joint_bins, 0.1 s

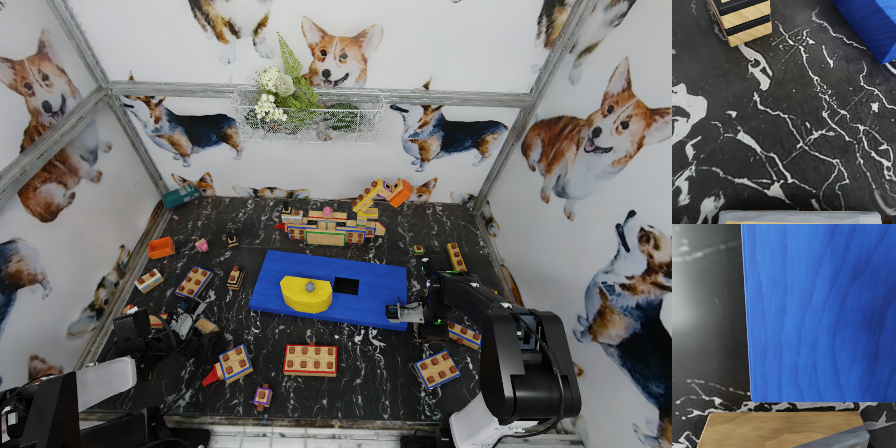R joints 0 95 52 -47 0 -82, 271 -300 15, 0 0 -100, 99 -10 0, 63. L joints 19 74 10 12 37 36, 261 287 18, 67 -40 -63, -51 -86 1, 85. Camera -49 -51 803, 65 0 -76, 2 -100 2

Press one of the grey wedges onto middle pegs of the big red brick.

128 128 128 128 128 128 60 128 128 128 128 128 128 237
